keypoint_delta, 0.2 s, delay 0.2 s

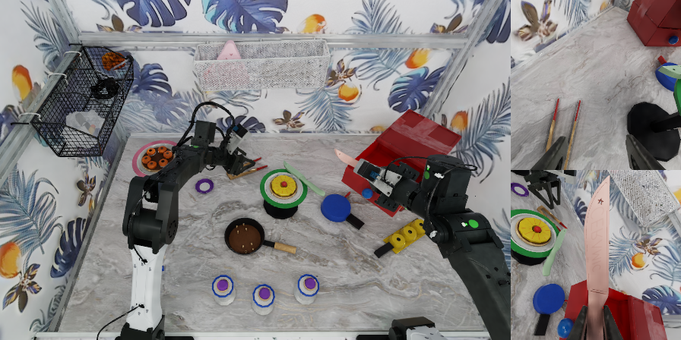R 275 563 443, -40 41 82, 47 -68 57, 15. L -21 756 650, 78 52 35, 50 -17 -85, 57. Camera 874, 0 78 62, 100 -1 0

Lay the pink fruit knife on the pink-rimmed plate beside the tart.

R492511498479461507459476487 L507464455518460482518506475
